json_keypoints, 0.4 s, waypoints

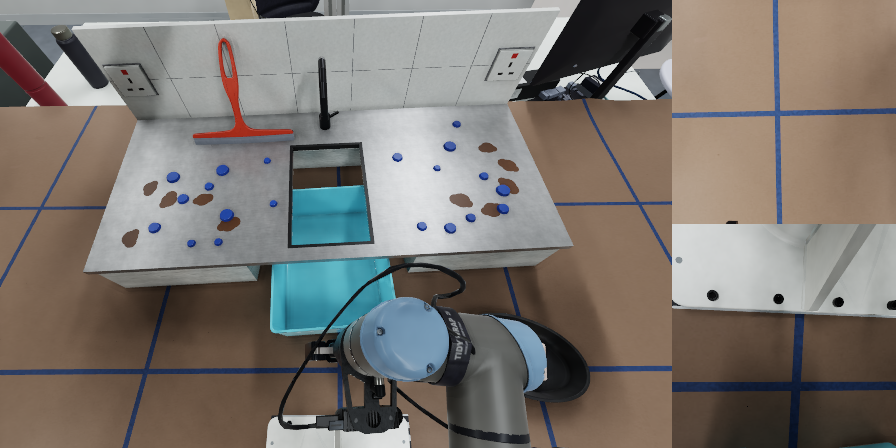R 226 -13 85, 8 17 -98, -3 98 17, 87. L 520 757 241, 3 4 -100, -6 -100 -4, 87. Camera 154 -2 700, 49 0 -87, -2 -100 -1
{"right": {"points": [216.2, -33.7, 203.0, 227.9, -65.3, 76.0, 224.4, 40.0, 94.5]}, "left": {"points": [516.6, 751.9, 361.3, 516.8, 703.2, 239.2, 523.1, 810.3, 243.6]}}

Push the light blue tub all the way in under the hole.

{"right": {"points": [230.7, -33.1, 195.6, 255.8, -65.8, 70.9, 252.7, 39.6, 88.4]}, "left": {"points": [528.9, 719.8, 365.2, 520.9, 673.5, 242.4, 545.4, 777.9, 248.5]}}
